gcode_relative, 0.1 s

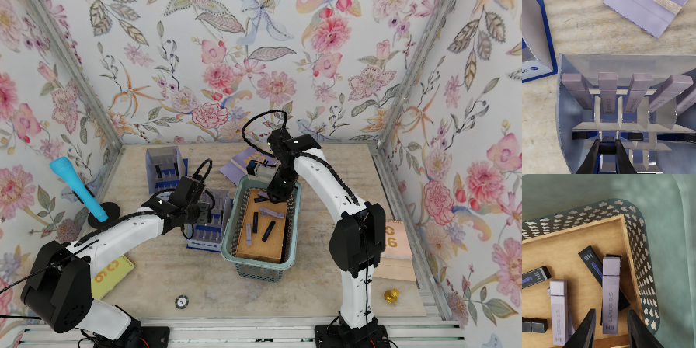R 361 -101 176, 8 24 -97, 92 -40 -2, 29. L 352 144 112, 56 -8 -82, -15 -99 -1, 13. Camera -123 -61 884, 63 0 -78, 0 -100 -1

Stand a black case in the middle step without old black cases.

T1 G91 G1 X0.0 Y0.0 Z0.0 A0.0 B0.0 C0.0 S28.5
T2 G91 G1 X-1.5 Y0.6 Z-2.3 A0.0 B0.1 C0.0 S6.5
